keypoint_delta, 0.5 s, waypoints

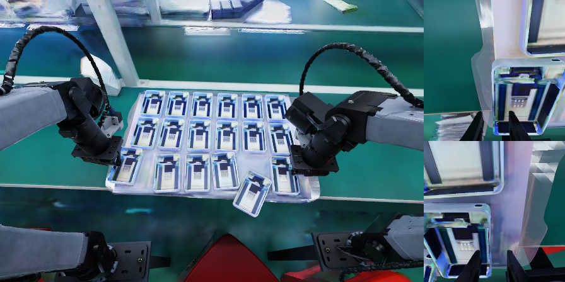R 243 507 208, 1 100 -3, 100 -1 -6, 31. L -267 507 235, 0 100 -3, 99 -1 -10, 30. Camera 566, 1 86 52, 100 -1 0

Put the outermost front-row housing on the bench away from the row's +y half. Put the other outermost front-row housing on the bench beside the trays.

R497511502504499504495499505 L499510504495501506504500505
